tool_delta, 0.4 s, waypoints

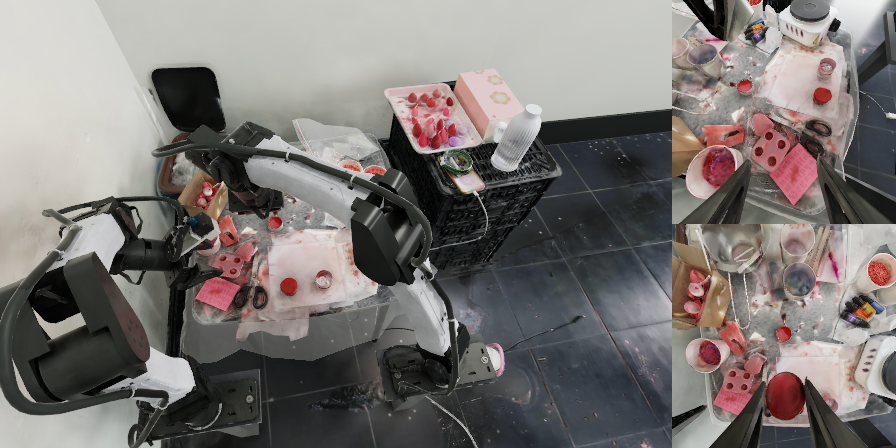R -150 620 451, 0 93 38, 99 -5 11, 36. L -253 669 349, 64 71 30, 43 -1 -90, 63. Camera 775, 0 84 54, 100 0 0

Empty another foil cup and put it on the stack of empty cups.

R479501495493457584494 L497505503497499503499
